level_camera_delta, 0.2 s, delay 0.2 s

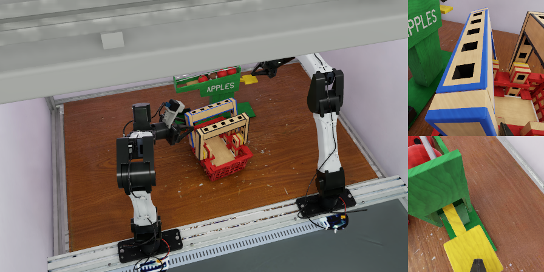R 208 961 1206, -69 71 17, 25 1 97, 0. L -43 987 943, 84 25 48, 51 -10 -85, 38. Camera 1164, 1 74 67, 100 -1 0

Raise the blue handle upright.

R500500500 L502499496503501502499
